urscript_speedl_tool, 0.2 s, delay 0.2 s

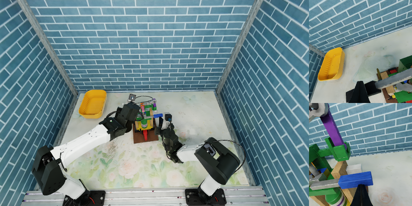R 34 745 498, -23 10 97, 95 21 21, 0. L -151 655 507, -14 44 89, 93 37 -4, 0. Camera 914, 0 77 64, 100 0 0

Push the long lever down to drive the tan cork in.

speedl(in_tool([0.000, 0.000, 0.000, 0.00, 0.00, 0.00]), a=5) # right
rq_move(254) # right
speedl(in_tool([-0.024, 0.013, 0.014, 0.03, 0.00, 0.03]), a=5) # left
rq_move(255) # left
